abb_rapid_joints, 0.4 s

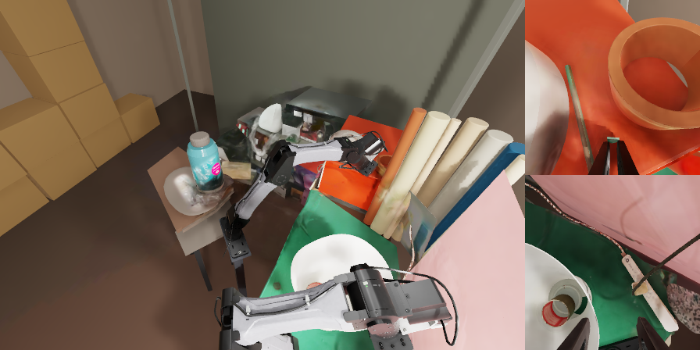R joints -18 64 85 -83 0 -1, 217 -296 281, 43 -13 -89, -29 -96 0, 44. L joints -5 125 122 -41 -14 -14, 594 214 206, 71 18 -68, 24 -97 -2, 9. Camera -91 -337 888, 26 68 -69, 93 -36 0
T_ROB_R: MoveAbsJ [-18.4,64.3,84.8,-83.0,-0.1,-0.7], vmax, fine, tool0;
T_ROB_R: g_MoveTo 44.5;
T_ROB_L: MoveAbsJ [-5.4,125.5,121.6,-40.7,-14.2,-13.6], vmax, fine, tool0;
T_ROB_L: g_MoveTo 8.8;

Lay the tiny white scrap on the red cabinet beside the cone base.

T_ROB_R: g_MoveTo 45.2;
T_ROB_L: MoveAbsJ [-5.9,124.4,120.0,-37.6,-13.7,-12.9], vmax, fine, tool0;
T_ROB_L: g_MoveTo 0.0;
